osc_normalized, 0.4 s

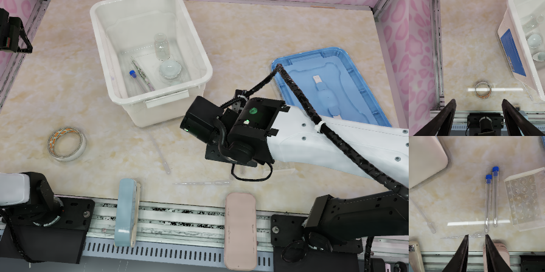R 153 -95 108, 34 5 -94, -6 -99 -8, 26. L 266 348 268, 34 -1 -94, 0 -100 1, 70. Camera -100 -60 700, 43 3 -90, 8 -100 0

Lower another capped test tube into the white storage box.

[-0.015, -0.038, -0.068, -0.045, 0.034, 0.004, 0.46, 0.000, 0.000, 0.000, 0.000, 0.000, 0.000, -0.48]
